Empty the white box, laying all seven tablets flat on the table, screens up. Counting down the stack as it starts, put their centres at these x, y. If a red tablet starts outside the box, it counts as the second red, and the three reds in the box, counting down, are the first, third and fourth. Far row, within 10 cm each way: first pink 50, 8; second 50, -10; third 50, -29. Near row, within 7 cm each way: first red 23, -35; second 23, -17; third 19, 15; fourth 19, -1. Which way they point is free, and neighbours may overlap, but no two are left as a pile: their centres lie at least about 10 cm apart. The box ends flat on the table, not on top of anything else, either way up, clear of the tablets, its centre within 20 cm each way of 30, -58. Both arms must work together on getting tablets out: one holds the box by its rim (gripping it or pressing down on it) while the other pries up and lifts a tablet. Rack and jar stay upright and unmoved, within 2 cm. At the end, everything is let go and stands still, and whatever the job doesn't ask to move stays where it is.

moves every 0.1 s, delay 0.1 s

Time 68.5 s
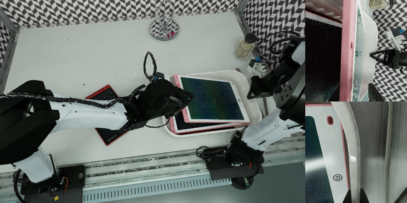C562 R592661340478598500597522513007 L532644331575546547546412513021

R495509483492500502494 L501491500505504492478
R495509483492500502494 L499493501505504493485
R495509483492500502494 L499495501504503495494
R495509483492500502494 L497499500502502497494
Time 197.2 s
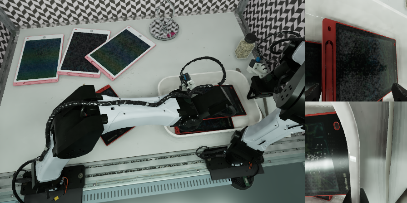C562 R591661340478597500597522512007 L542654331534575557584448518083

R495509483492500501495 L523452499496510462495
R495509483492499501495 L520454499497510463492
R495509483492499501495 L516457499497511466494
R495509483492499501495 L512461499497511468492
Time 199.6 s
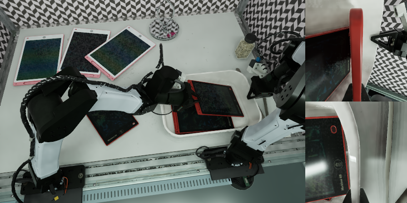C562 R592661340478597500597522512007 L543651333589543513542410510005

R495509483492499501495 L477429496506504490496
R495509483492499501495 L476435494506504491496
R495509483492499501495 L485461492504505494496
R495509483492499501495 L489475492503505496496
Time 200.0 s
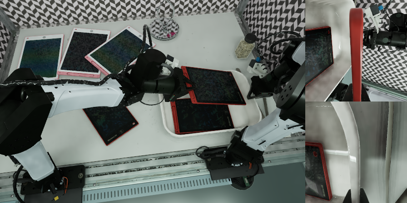C562 R591661340478597500597522512007 L534631333591538514537408509005

R495509483492499501495 L495479494504505495496
R495509483492499501495 L497481495505504494496
R495509483492499501495 L498478496506504493496
R495509483492499501495 L498477496506504493496
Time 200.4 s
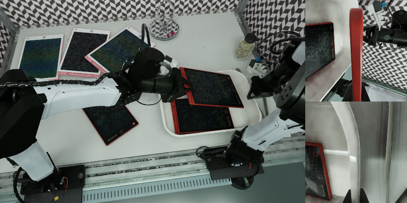C562 R591661340478597500597522512007 L533632332591540513539408510005

R495509483492499501495 L499476497506504492496
R495509483492499501495 L499476497506503492496
R495509483492499501495 L499475497507503492496
R495509483492499501495 L499475497507503492496
R495509483492499501495 L499474498507503492496
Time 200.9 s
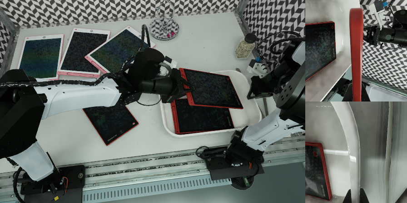C562 R591661340478597500597522512007 L533633332591540513539409511005

R495509483492499501495 L499474498507503492496
R495509483492499501495 L499474498507503492496
R495509483492499501495 L499474498507503492496
R495509483492499501495 L499474498507503492496
R495509483492499501495 L500474498507503492496
R495509483492499501495 L501477500506502493496
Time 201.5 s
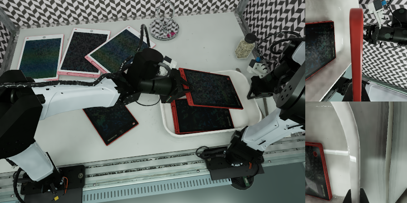C562 R591661340478597500597522512007 L533630331592538512537408508005

R495509483492499501495 L502484500504502495496
R495509483492499501495 L501492500502501497496
R495509483492499501495 L501495501
R495509483492499501495 L501495501
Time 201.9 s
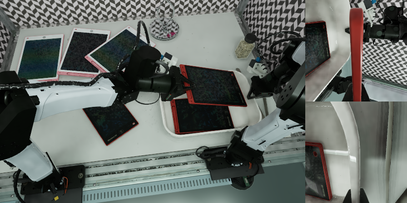C562 R591661340478597500597522512007 L533627331593535512535406505005

R495509483492499501495 L501495501
R495509483492499501495 L501495501
R495509483492499501495 L501495501
R495509483492499501495 L501495501
R495509483492499501495 L501497501
R495509483492499501495 L501498500
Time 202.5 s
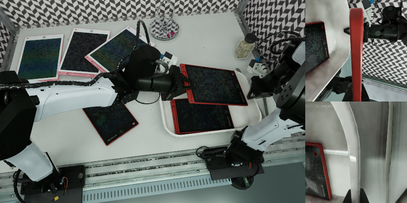C562 R591661340478597500597522512007 L533626331593534512534406505005

R495509483492499501495
R495509483492499501495
R495509483492499501495
R508505486493498495495 L493495501501495500496
R520502489495497488495 L486492502501490500496
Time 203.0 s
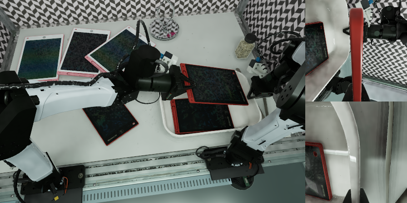C562 R591661340478597500597522512007 L533626331593534512533406504005

R526502485495497488495 L476491504501483500496
R531502482495497488495 L470490508500477499496
R535502479494497489495 L465493511500473499496
R539502477494496488495 L464496510499471500496
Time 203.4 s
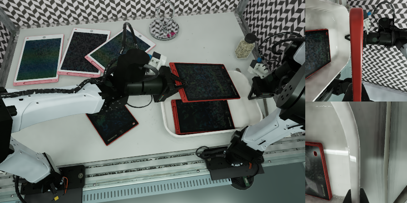C562 R594661338477597500597523511007 L523623331590533529532406507005

R533502481494496488495 L462499510499470500496
R527502486494495488495 L460500511499469500496
R523502490495495488495 L457503511499469501496
R523502490495495488495 L455504511499468501496
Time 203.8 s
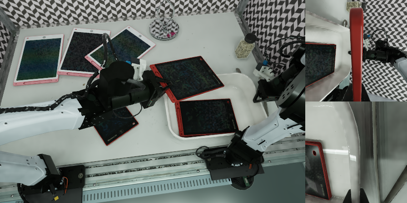C562 R596661336477597500597523510007 L513622331582533548530406513005

R523502490495495488495 L453509509498468502496
R523502490495495488495 L451515507497468504496
R522502490495495488495 L450525505497468505496
R522502490495495488495 L450532504497469506496
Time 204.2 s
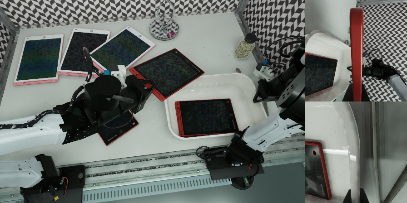C562 R596661336477597500597523510007 L500621330567531568525405519005

R522502491495495489495 L461530504497475506496
R521502491495495489495 L466534505497478506496
R521502491495495488495 L470538504498480505496
R521502492495495488495 L476535502498483504496
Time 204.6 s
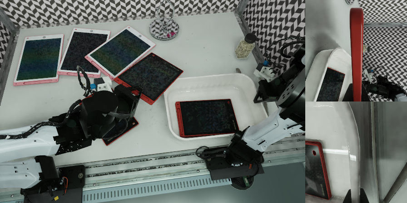C562 R597661336477597500597523511007 L489630329549535580524406526005

R521502492495495488495 L482533502499486503496
R521502492495495489495 L487529504500489501496
R521502492495495489495 L490530503500491501496
R521502492495495488495 L491530502500493502496
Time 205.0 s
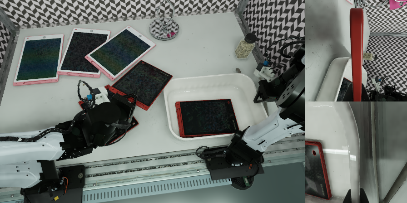C562 R597661336477597500597523511007 L485639329543536583524407528005

R520502492495495488495 L494527501500494501496
R520502492495495488495 L495531499499496502496
R521502492495495489495 L494535498498497504496
R521502492495496489495 L494537497498498505496
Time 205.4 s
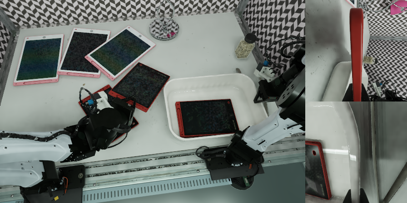C562 R597661336477597500597523511007 L484647329540536584523407528005

R521502492495495489495 L496531498499498503496
R520502492495495489495 L498527498
R520502492495495489495 L499520498498499501514
R520502492495495488495 L499514498496501502511
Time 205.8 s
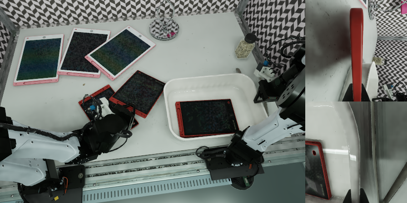C562 R597661336477597500597523511007 L483655329539538584525408530006

R520502492495495488495 L499510498495502502523
R520502492495495489495 L499514497493503503514
R521502492495495489495 L498520497490505505519
R521502492495495488495 L497525496487506506512
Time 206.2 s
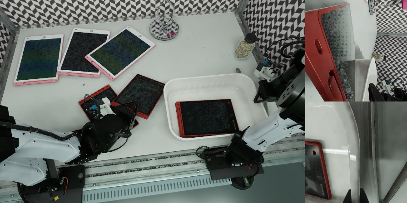C562 R597661336477597500597523511007 L485654328545538581524408530032

R520502492495495488495 L498527495486507506517
R520502492495495489495 L500528494485509506512
R521502492495495489495 L501530494484509506517
R521502492495495488495 L502529494484509505512
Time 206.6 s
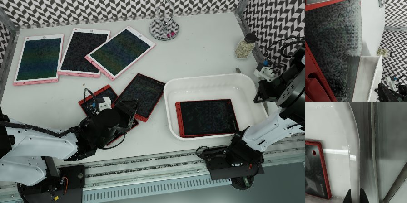C562 R597661336477597500597523511007 L485658328550545574526411537054

R520502492495495488495 L499524486487508505506
R520502492495495489495 L494521479490506505500
R521502492495495489495 L488519474492503505500
R521502492495495488495 L482519472493501505500
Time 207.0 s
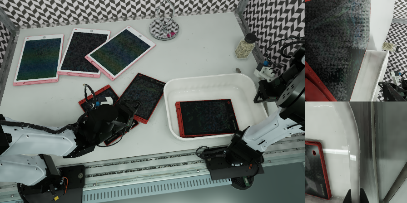C562 R597661336477597500597523511007 L486659325557549566528413541063

R520502492495495488495 L481521471493501506500
R520502492495495489495 L480522473493500507500
R521502492495495489495 L480514477490501507500
R521502492495495489495 L480508481487503507500
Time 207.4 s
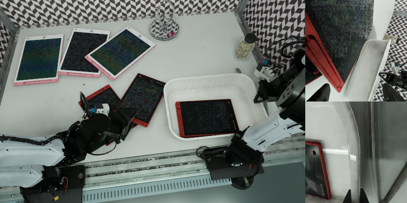C562 R597661336477597500597523511007 L484658317562548562527413541063

R520502492495495489495 L482505486487503508500
R520502492495495489495 L485510489487503510500
R520502492495495489495 L489515490488502512500
R520502492495495489495 L490516491489501512500
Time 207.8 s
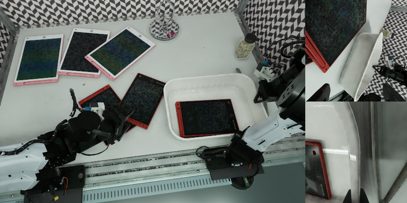C562 R597661336477597500597523511007 L482651315566548558526414543063

R520502492495495489495 L490514492491500511500
R520502493495495489495 L491512495492500509500
R519502493495496489495 L491510496493499508500
R518502493495496489495 L492509497493499508500
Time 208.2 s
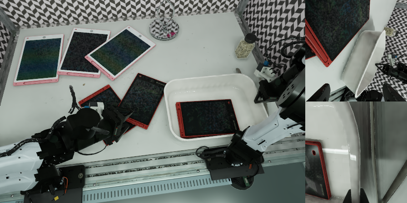C562 R597661336478597499597522511007 L481650314566551555529415545063

R518502493495497489495 L493508497494499508500
R518502493495497489495 L493509498494499508500
R518502493495497489495 L492513498494499508500
R518502493495497489495 L492515498494498508500
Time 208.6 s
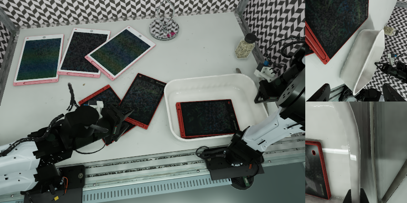C562 R597661336478597499597522512007 L481648314566552554529416546063

R518502493495497489495 L493515498495498508500
R518502493495497489495 L494514498496498507500
R517502493495498490494 L494513498496498507500
R515502493496499491494 L494513499496498507500
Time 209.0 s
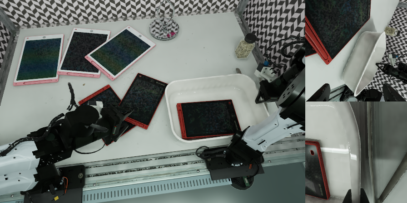C562 R599661335480598499597520513008 L481648314566553553530417547063

R513502494496499492494 L494513499496498507500
R512502494496499493494 L494513499496498507500
R512502494496499493494 L494513499496498507500
R512502494496500493494 L494513499496498507500
R512502494496499493494 L494513499496498507500
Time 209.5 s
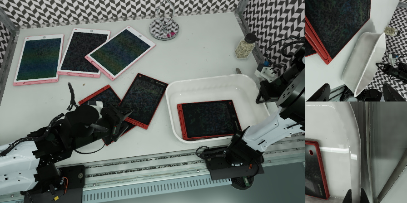C562 R599661335481598498597519514008 L481649314566554553530417547063

R512502494496500493494 L494512499496498506500
R511502494496500493494 L494509500497498505500
R511502494496499493494 L496506500498498503500
R511502494496499493494 L497504500
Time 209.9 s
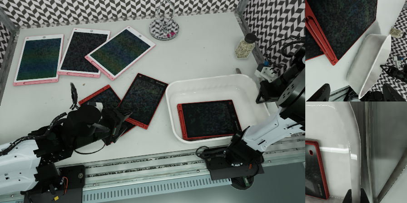C562 R599661335481598498597519514008 L480651313563558552534420549063

R511502494496500493494 L498502501
R511502494496500493494 L498502501
R511502494496500493494 L498502501
R511502494496500493494 L498502501
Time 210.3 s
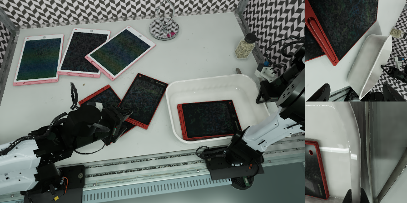C562 R599661335481598498597519514008 L480651313563558552534420549063

R511502494496500493494 L498502501
R511502494496500493494 L498502501
R512502494496500493494 L498502501
R512502494496500493494 L498502501
R511502494496500493494 L499502500
R511502494496500493494
R511502494496500493494
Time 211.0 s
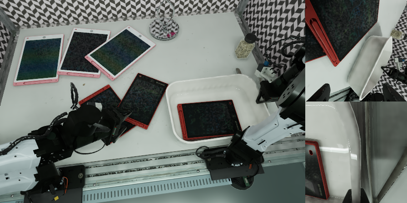C562 R599661335481598498597519514008 L479651313562559552534420550063

R511502494496500493494
R511502494496500493494
R497501500498502500494 L510494500497504502500
R482499505500503506494 L520488500495507505500
R478500507500503506494 L533481501492511508493
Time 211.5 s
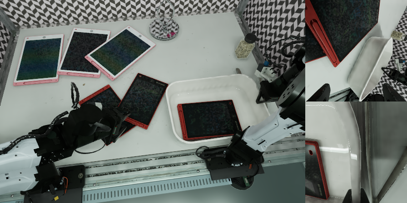C562 R599661335481598498597519514008 L481649315561561551535422551063

R473500509500504506494 L538483498491514511493
R476500507500505506494 L526493493492513510500
R474500506500507506494 L523499490492515512495
R472500506501509506494 L522504490491516516495
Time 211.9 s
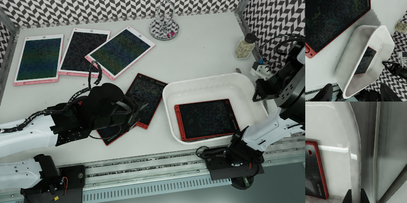C562 R596661338482598497597518518008 L493642317561568541545428553054

R474499505501509506494 L529502493491519518493
R478500502501510507494 L531501494492520519495
R483500501501510507493 L525505493493521520493
R483500501501510507493 L521508493494521521495
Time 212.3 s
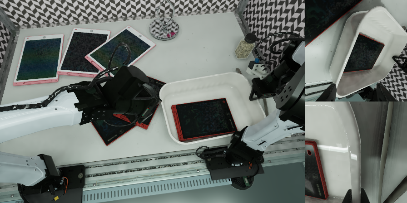C562 R593661338483598497596518520008 L505639320554579527563440550046

R486502497499509505493 L518511494495521522493
R489504494497508503493 L516512496496521523500
R487505492496508504493 L514513498497521523494
R484506490495508505493 L511515499498521523500
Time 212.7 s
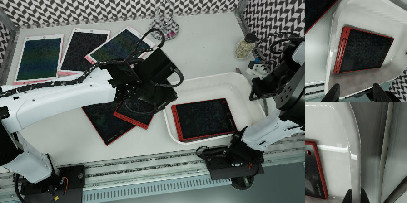C562 R593661338483598497596518520008 L516639324544588517580453538038

R484506490495508506493 L501515496498516518500
R483507489494508506493 L498517496499515517495
R482508488494508507493 L496517497499513516495
R481508487493508507493 L502514502500512514500
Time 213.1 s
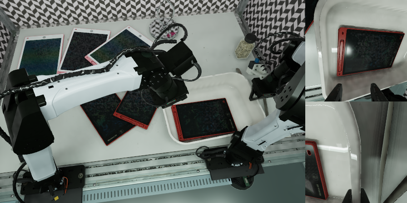C562 R593661338483598497596518520008 L520640325535593512589463528033

R480509486493508508493 L501515502500511513500
R480509486493508508493 L495514498500509511500
R480509486493508508493 L493514497500507509500
R480509486493508508493 L494515497500506508500
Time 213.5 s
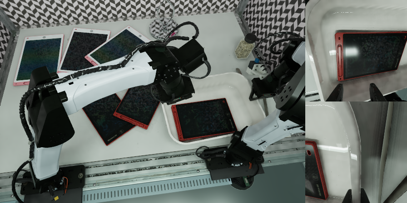C562 R593661338483598497596518520008 L522642327528595511593470520031

R480509486493508508493 L497516499500506508500
R480509486493508508493 L499517500500506507500
R480509486493508508493 L499517500500506507500
R480509486493508508493 L497514498499505506500
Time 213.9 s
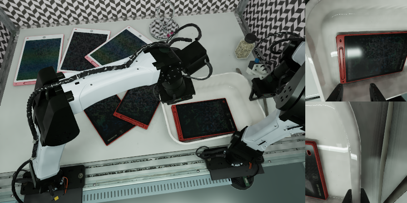C562 R593661338483598497596518520008 L523644328525596511595473517031

R480509486493508508493 L497511498499504505500
R480509486493508508493 L495509497499503505500
R480509486493508508493 L495509496499503505500
R480509486493508508493 L495509496499502505500
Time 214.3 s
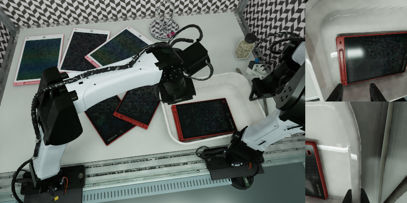C562 R593661338483598497596518520008 L523645328525596511595474516031

R480509486493508508493 L495509496499502504500
R480509486493508508493 L496510497498502504500
R480509486493508508493 L495510497498502504500
R480509486493508508493 L495510497498502504500
R480509486493508508493 L495510497498502504500
R480509486493508508493 L495510497498502504500
R480509486493508508493 L495510497498502504500
R480509486493508508493 L496509497498502504500
R480509486493508508493 L497506498499502503500
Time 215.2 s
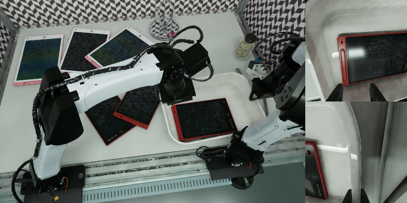C562 R593661338483598497596518520008 L523646328523597510596476515031

R480509486493508508493 L498503498
R480509486493508508493
R480509486493508508493
R480509486493508508493
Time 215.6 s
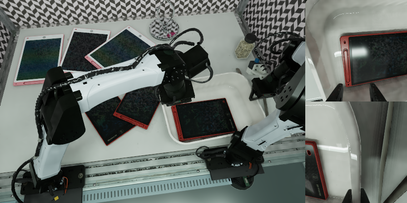C562 R593661338483598497596518520008 L522648327521597509597478513031

R486507489494510506493
R490506492495511505493
R493505494496512505493
R492504495496514505493
R491503496497516505493
R491503497497516505493
R491503497497517505493
R491503498497517505493
R491503498497517505493
R490505496496514505493
R490507494495510505493
R488508492494510506493
R486509490493510507493
R485510489493511508493
R485510489493511508493
R485510489493511508493
R485510489493510508493
R485509489493511508493
R485509489493510508493
R485509489493510508493
R485509489493510508493
R485510489493510508493
R485509489493510508493 L500512494498500504500
R485509489493510508493 L500525488496500508500
R485509489493510508493 L500538483495500512500
R485509489493510508493 L500549482494499515500
R485510489493510508493 L498553483494498516500
R485510489493510508493 L497550484494497516500
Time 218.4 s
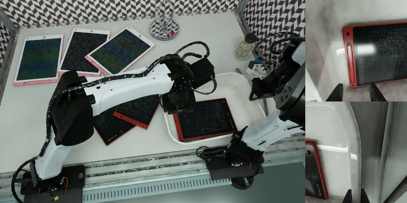C562 R593661338483598497596518520008 L523656321512599504599488511031

R485509489493510508493 L497537491496497511500
R485509489493510508493 L498527497498497507500
R485510489493510508493 L497521501499496504500
R484509489493510508493 L497521502500496503500
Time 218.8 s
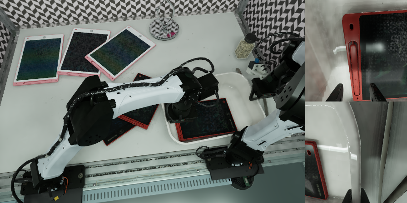C562 R593661338483598497596518520008 L523666318503600500599497511031

R484510489493510508493 L497525502499497503500
R485509489493510508493 L496528501499497503500
R485509489493510508493 L494528500498497504500
R485509489493510508493 L491529499498497505500
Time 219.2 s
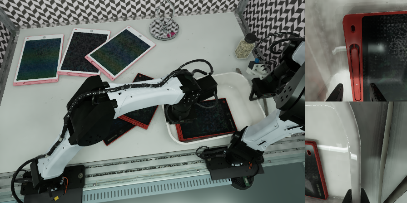C562 R593661338483598497596518520008 L523669317503600500599497511031

R485510489493510508493 L492525499498497502500
R485509489493510508493 L493522499498497499500
R485509489493510508493 L493520500498497497500
R485509489493510508493 L492520498498497497500
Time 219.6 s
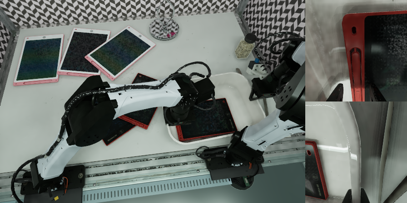C562 R593661338483598497596518520008 L523671317506600501599494512031

R485509489493510508493 L498519499497499499500
R485509489493510508493 L503518500496500501500
R485509489493510508493 L508517502496500501500
R485509489493510508493 L514516504496501500500
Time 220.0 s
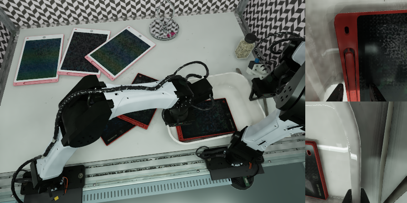C562 R593661338483598497596518520008 L525671318511599502599489512031

R485509489493510508493 L517516504496501500500
R485509489493510508493 L519516505497502499500
R485509489493510508493 L520515505497502499500
R484509489493510508493 L519515505497502499500
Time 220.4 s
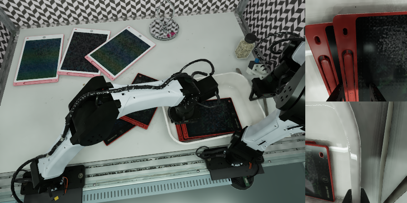C562 R593661338483598497596518520008 L531671319514599502598486510031

R484509489493510508493 L520513504497504498513
R485509489493510508493 L519513503497506497513
R485510489493510508493 L518512502497508496522
R485509489493510508493 L519512502497509496515
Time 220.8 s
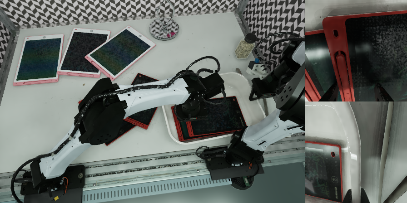C562 R593661338483598497596518520008 L538671322519598501598481505051

R485509489493510508493 L520511501497510495522
R485509489493510508493 L521511501497510495515
R485509489493510508493 L521511500498511495522
R485509489493510508493 L520511499498510495515
